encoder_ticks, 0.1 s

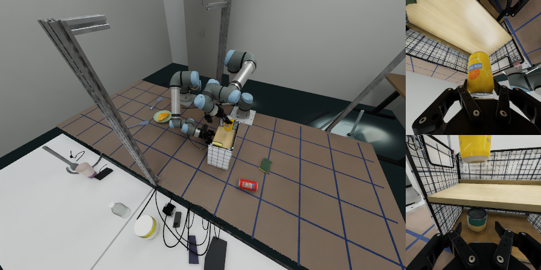R joints 115 -36 84 -157 -22 -72, 498 283 75, -29 90 -34, 95 31 1, 85. L joints -96 -107 -80 -116 123 31, 469 341 301, -44 56 -70, -75 -66 -6, 67. Camera 1221 500 955, -60 -30 -74, -45 89 1
3356,1643,3008,263,1797,1225,85,950,829,1134,729,3450,2400,67

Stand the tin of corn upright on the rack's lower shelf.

3356,1643,3008,263,1797,1225,85,947,829,1113,750,3457,2450,26
